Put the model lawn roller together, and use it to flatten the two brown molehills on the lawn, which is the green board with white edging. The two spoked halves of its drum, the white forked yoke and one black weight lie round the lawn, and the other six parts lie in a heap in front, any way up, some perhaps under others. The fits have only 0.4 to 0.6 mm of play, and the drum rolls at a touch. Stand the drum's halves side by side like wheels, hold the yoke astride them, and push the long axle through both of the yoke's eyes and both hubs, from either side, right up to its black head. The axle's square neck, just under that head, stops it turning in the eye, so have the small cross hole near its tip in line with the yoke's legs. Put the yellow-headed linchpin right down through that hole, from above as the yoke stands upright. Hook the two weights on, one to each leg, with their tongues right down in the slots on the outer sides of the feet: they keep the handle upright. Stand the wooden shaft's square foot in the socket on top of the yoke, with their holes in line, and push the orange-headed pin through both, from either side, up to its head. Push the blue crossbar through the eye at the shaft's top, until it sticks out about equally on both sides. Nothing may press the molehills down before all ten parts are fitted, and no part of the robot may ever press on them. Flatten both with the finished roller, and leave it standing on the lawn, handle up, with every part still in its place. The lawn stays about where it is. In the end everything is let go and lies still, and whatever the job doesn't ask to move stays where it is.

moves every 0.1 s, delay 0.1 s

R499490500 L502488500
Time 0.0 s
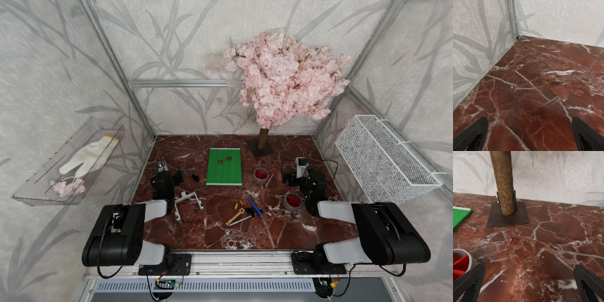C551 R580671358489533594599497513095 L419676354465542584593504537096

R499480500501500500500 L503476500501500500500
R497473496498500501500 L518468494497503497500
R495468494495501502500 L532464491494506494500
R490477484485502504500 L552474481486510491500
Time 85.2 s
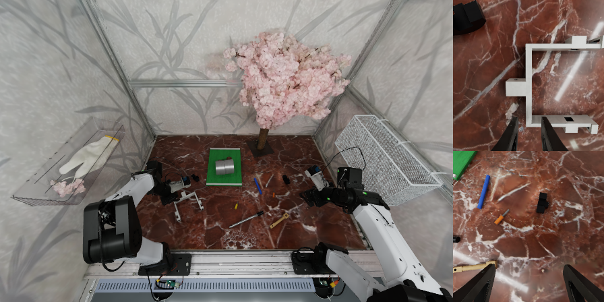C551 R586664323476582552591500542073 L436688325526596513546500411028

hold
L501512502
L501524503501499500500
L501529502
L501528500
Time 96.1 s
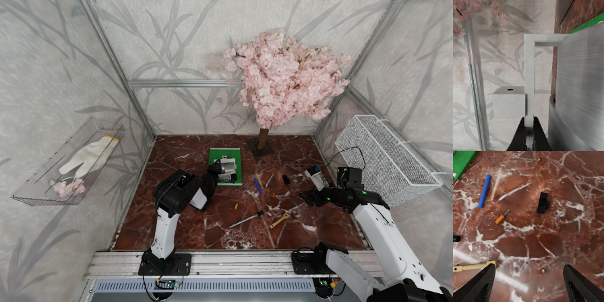C551 R586664323476583551590500543073 L486672372523501597500600499008

L499496500
L499498500
hold
hold
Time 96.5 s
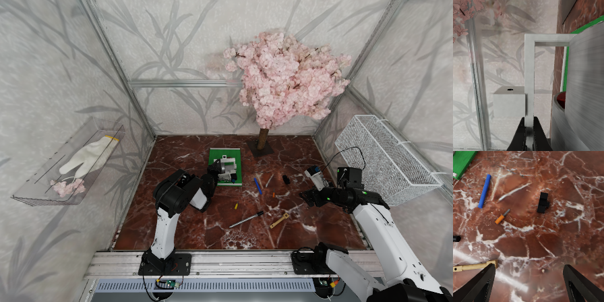C551 R586664323476583551590500543073 L486672372523499597500600500008

hold
hold
hold
hold
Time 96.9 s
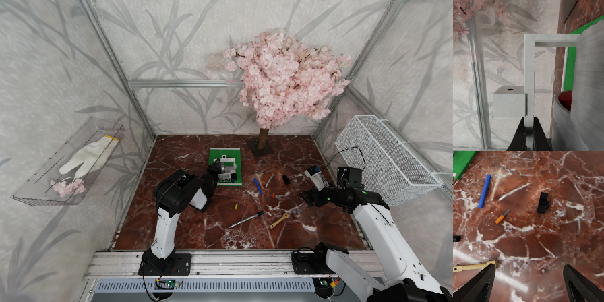C551 R586664323476583551590500543073 L486671372522499597501600501008

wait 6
R489504497500497501500
R478508495500493501500
R459516490502476505492
R446524484503461508492
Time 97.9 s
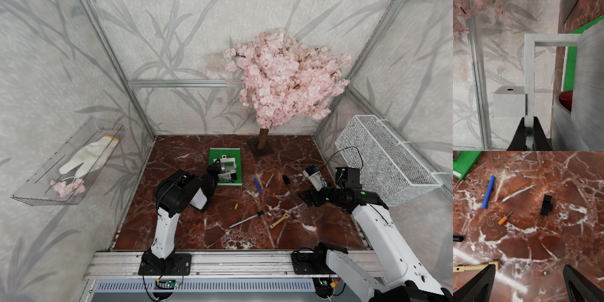C551 R581665322471582550587500549070 L486671372522499597501600501008

R435530480504449511486
R426530478505441513491
R422528477507437515487
R424525476509437516491
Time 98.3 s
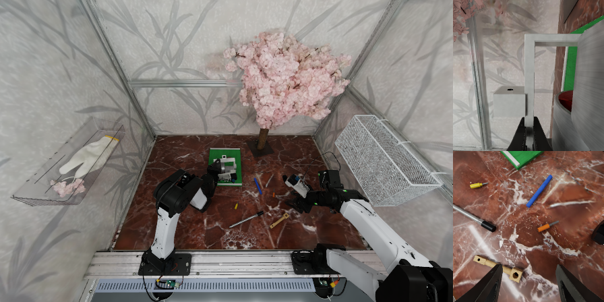C551 R561675317442577526550509586054 L486671372522499597501600501008

R432521477510438517487
R440515478510439518492
R453508484510446518490
R463506484509452517494
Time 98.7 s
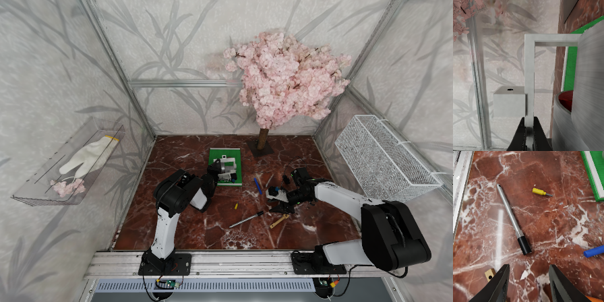C551 R541684314427567486485504599038 L486671372522499597501600501008

R477510480504467513500
R486514479500480509500
R494509480498490505500
R496504483496495503500
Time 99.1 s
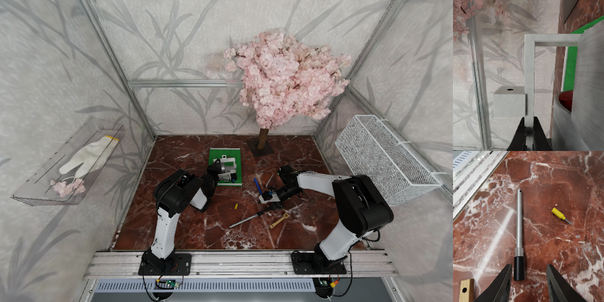C551 R536687312427563475465497594036 L486671372522499597501600501008

R497502484495497503500
R498502484494497502500
R498502484494498502500
R499503484494498501500
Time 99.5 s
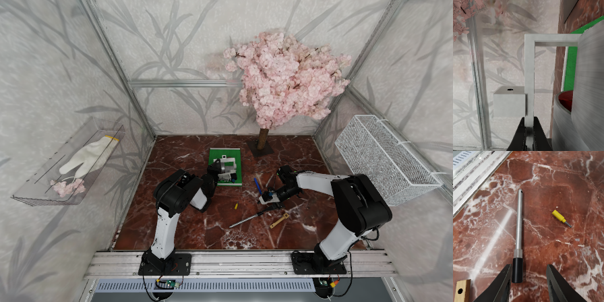C551 R536687312426562475464495593036 L486671372522499597501600501008

R499503484493498501500
R500502489495499500500
R500500493496500500500
R501499496
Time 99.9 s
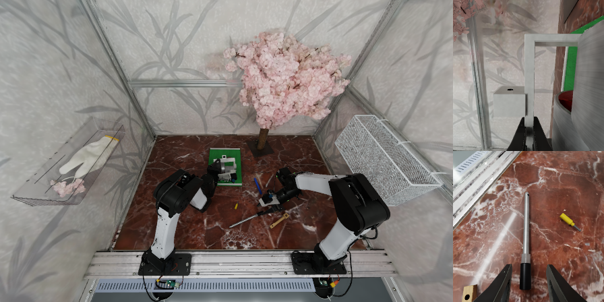C551 R536688309426560471462499593036 L486671372522499597501600501008

R500499498
hold
hold
hold
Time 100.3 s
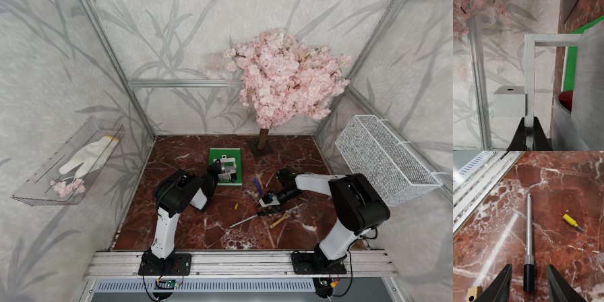C551 R536688308426560470462500593036 L486671372522499597501600501008

R502512502
R503525503
R503530504
R502529506
R500519509505500501500
R500514510506500501500
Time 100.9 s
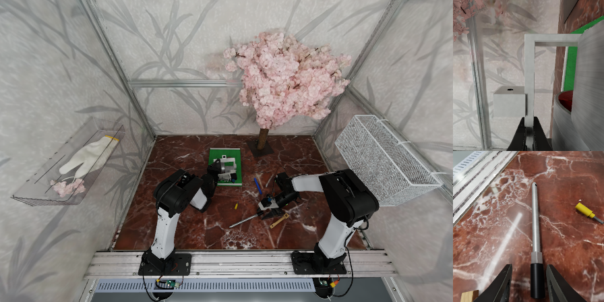C551 R536696306427560467462504592036 L486671372522499597501600501008

R500509509505500501500
R501506507504500500500
R501505506504500500500
R502504506503501500500
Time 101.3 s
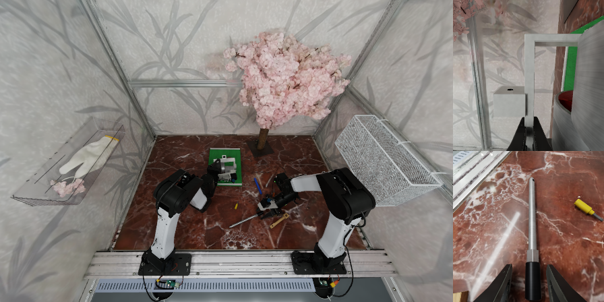C551 R536698307426560468462502592036 L486671372522499597501600501008

R502504505
R502503505
R501503504
R502502504
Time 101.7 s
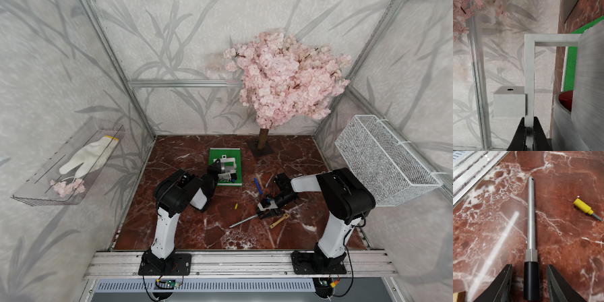C551 R536698308426560469462500592036 L486671372522499597501600501008

R502502502
R502502501
hold
hold
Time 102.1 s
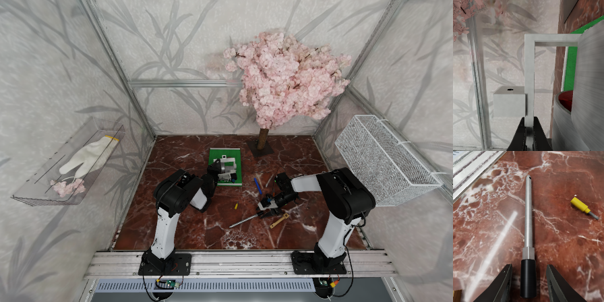C551 R536698309426560470463500593036 L486671372522499597501600501008

hold
R501501499500499499464
R501501499499499499464
R501501499500499499485
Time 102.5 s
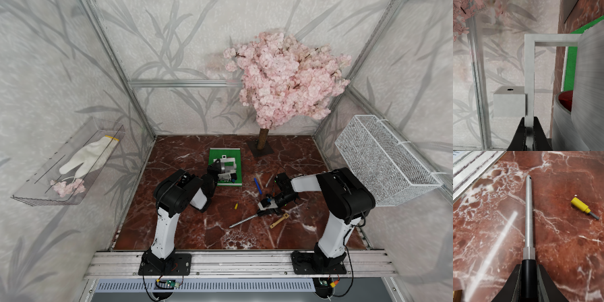C551 R536698309426560470462500593015 L486671372522499597501600501008

R501501499500500499486
R501501499499500499486
hold
R501488499
R501475499
R501464500
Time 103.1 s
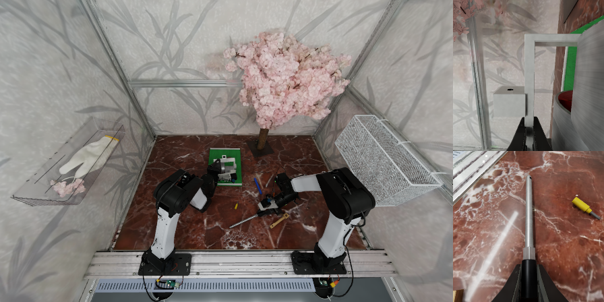C551 R537697307427561468462503592015 L486671372522499597501600501008

R499454503
R497462503502500502490
R498475500
R498487498
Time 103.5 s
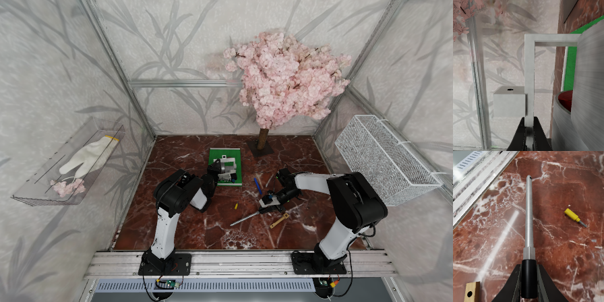C551 R537689308428562469462502592015 L486671372522499597501600501008

R497489500
R496489502501500503490
R496489503502501503490
R496490503502501503490
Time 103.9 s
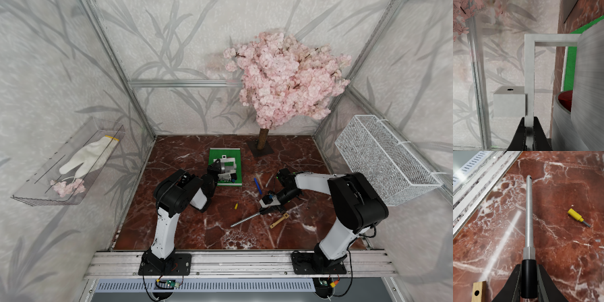C551 R537688308428562468462503592015 L486671372522499597501600501008

R496491503502501503490
R497494502501501503490
R497496502
R498497501
